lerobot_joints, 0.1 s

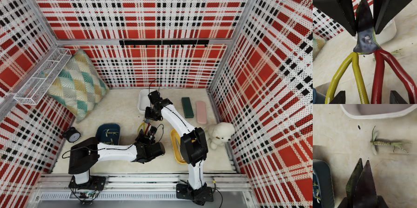R joints 33 114 101 -53 -15 34, 383 -10 149, 20 44 -88, 7 -90 -43, 27. L joints -69 110 66 -22 -69 -32, 288 2 120, 92 20 -34, 1 -87 -50, 47. Camera -72 -103 892, 61 5 -79, 8 -100 0
{"right_j1.pos": 32.8, "right_j2.pos": 114.1, "right_j3.pos": 101.3, "right_j4.pos": -52.7, "right_j5.pos": -14.9, "right_j6.pos": 33.5, "right_grip.pos": 31, "left_j1.pos": -68.6, "left_j2.pos": 109.7, "left_j3.pos": 66.2, "left_j4.pos": -21.7, "left_j5.pos": -68.9, "left_j6.pos": -32.1, "left_grip.pos": 54}

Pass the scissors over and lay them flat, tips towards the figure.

{"right_j1.pos": 32.8, "right_j2.pos": 114.1, "right_j3.pos": 101.3, "right_j4.pos": -52.7, "right_j5.pos": -14.8, "right_j6.pos": 33.5, "right_grip.pos": 0, "left_j1.pos": -67.1, "left_j2.pos": 109.7, "left_j3.pos": 65.3, "left_j4.pos": -17.4, "left_j5.pos": -67.0, "left_j6.pos": -29.8, "left_grip.pos": 54}
